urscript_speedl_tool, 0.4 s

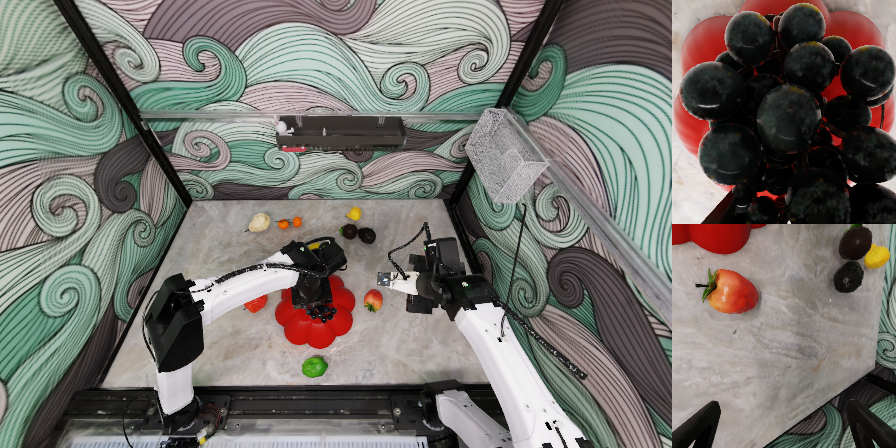R 201 622 326, -11 85 52, 12 -51 85, 94. L -63 708 310, 2 100 9, 99 -3 16, 60. Camera 799, 0 76 65, 100 0 0

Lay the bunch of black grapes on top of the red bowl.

speedl(in_tool([0.000, 0.000, 0.000, 0.00, 0.00, 0.00]), a=5) # right
rq_move(0) # right
speedl(in_tool([0.006, 0.000, 0.002, 0.00, 0.00, 0.00]), a=5) # left
rq_move(103) # left
